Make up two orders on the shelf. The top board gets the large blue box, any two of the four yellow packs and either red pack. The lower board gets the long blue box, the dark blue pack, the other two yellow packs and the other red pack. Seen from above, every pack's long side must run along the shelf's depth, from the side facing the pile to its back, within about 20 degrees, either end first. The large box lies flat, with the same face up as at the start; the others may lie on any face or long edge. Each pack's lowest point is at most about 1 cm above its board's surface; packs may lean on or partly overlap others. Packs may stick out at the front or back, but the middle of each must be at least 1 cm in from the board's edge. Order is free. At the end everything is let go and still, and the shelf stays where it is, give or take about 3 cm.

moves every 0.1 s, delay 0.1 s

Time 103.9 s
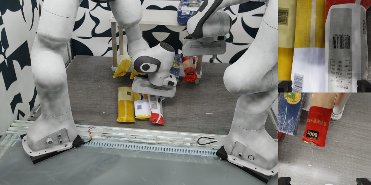C533 R567656561500600499599500512077e592536469 L507694535475597506597524509077e455551501

L525504487496500509500
L508503498498500503500
L495500504
L498499501
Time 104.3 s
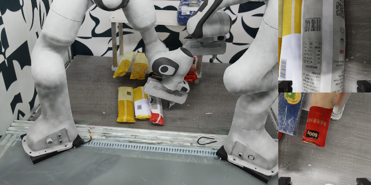C533 R567656561500600499599500512077e592536469 L515695531464593503593535507077e462556501

L502499498
hold
hold
hold
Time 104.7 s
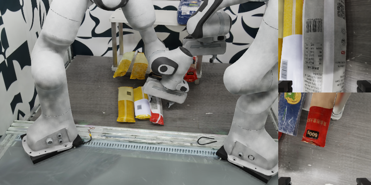C533 R567656561500600499599500512077e592536469 L515695531465594503593535507077e462556501

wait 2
L499503500500499500500
L497506500500498500500
L497507500
L497507500
